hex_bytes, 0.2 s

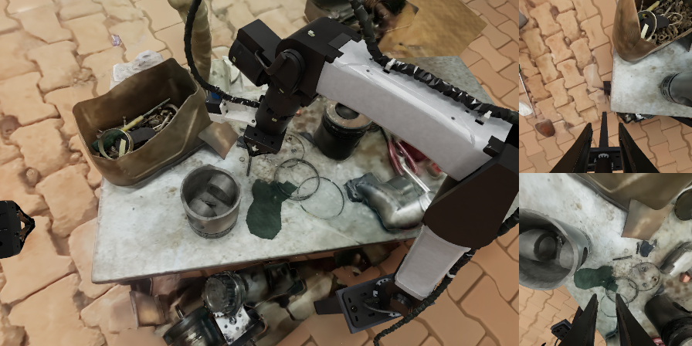R 50 447 306, -18 98 6, 28 0 96, 26. L -295 409 115, -9 91 40, 97 0 23, 36. Camera 623, 11 87 48, 99 -13 0

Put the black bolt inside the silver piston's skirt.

7D891E8D97F683E834B908008008008008008009B9
